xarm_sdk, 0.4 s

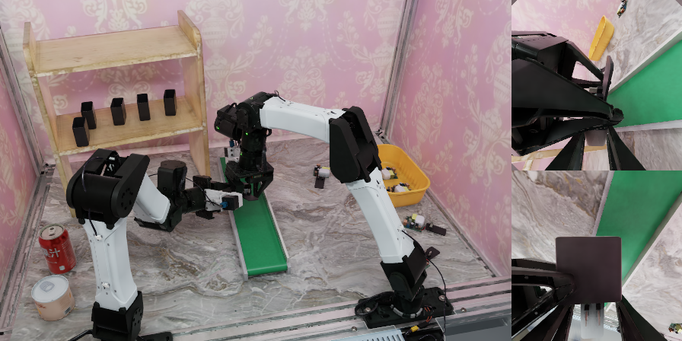R 312 -5 124, -4 13 -99, 29 -95 -13, 55. L 336 33 126, 45 -86 -24, -43 3 -90, 28. Camera -587 152 852, 80 -16 -58, -20 -98 0
right.set_servo_cartesian([311.9, -5.3, 124.1, -172.3, 0.3, 17.3])
right.set_gripper_position(495)
left.set_servo_cartesian([336.2, 32.9, 125.6, -105.0, -20.7, -147.2])
left.set_gripper_position(251)

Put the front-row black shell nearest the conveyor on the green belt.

right.set_servo_cartesian([304.3, -9.3, 146.1, -170.2, -4.8, 16.1])
right.set_gripper_position(492)
left.set_servo_cartesian([336.0, 32.5, 126.4, -104.8, -20.6, -147.4])
left.set_gripper_position(195)
